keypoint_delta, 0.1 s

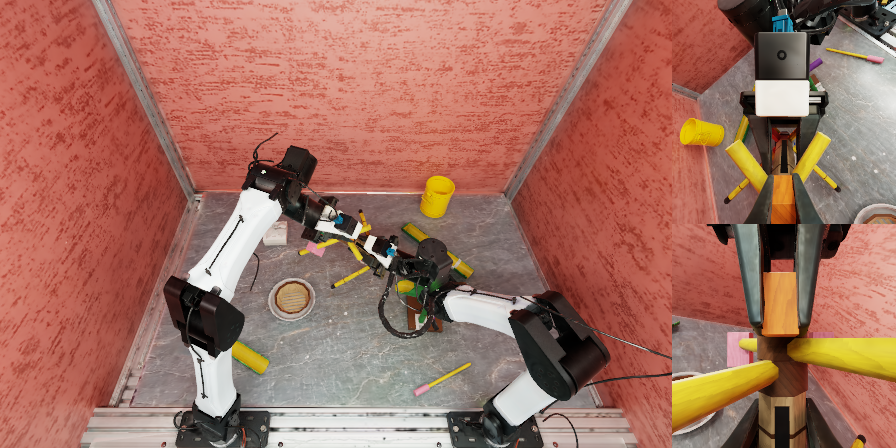R 55 650 469, -88 0 48, 43 -44 79, 28. L 33 585 445, 77 64 -5, -42 44 -79, 13. Camera 883, 1 77 63, 100 -1 0

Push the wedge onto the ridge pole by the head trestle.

R500500500512488522488512478 L499501501504495512492507491
